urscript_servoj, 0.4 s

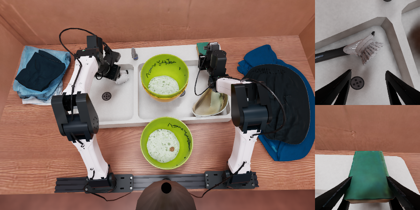R joints 5 126 72 30 0 -1, 589 -214 98, 91 6 -40, 7 -100 1, 55. L joints 2 123 103 -53 10 23, 484 241 120, 29 -15 -94, -38 -92 3, 52. Camera 3 19 887, 38 2 -93, -3 -100 -4
servoj([0.0807, 2.2023, 1.2601, 0.5273, -0.0008, -0.0169]) # right
rq_move(102) # right
servoj([0.0391, 2.1445, 1.7937, -0.9282, 0.1666, 0.4021]) # left
rq_move(109) # left

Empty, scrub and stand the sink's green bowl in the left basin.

servoj([0.0687, 2.0257, 1.3448, 0.3299, -0.0078, -0.0049]) # right
rq_move(215) # right
servoj([0.0218, 2.1092, 1.8141, -0.9391, 0.1824, 0.4042]) # left
rq_move(112) # left
